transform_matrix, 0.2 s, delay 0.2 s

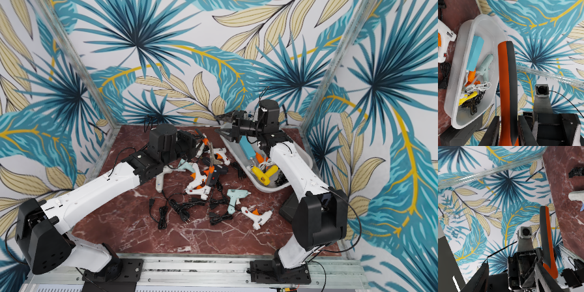R 416 -64 353, 28 95 -13, -30 -4 -95, 49. L 387 -1 301, 72 -59 -36, 36 -12 92, 18. Camera -65 -66 832, 62 -1 -78, 1 -100 1
right matrix: 0.911 -0.299 0.283 0.416 -0.308 -0.039 0.950 -0.064 -0.273 -0.953 -0.128 0.353; gripper: 0.049
left matrix: 0.588 0.362 0.723 0.387 0.799 -0.119 -0.590 -0.001 -0.128 0.925 -0.359 0.301; gripper: 0.018

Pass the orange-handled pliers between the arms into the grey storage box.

right matrix: 0.933 -0.265 0.242 0.415 -0.259 -0.029 0.965 -0.061 -0.249 -0.964 -0.095 0.354; gripper: 0.050
left matrix: 0.603 0.287 0.744 0.388 0.781 -0.022 -0.624 -0.007 -0.163 0.958 -0.238 0.342; gripper: 0.000
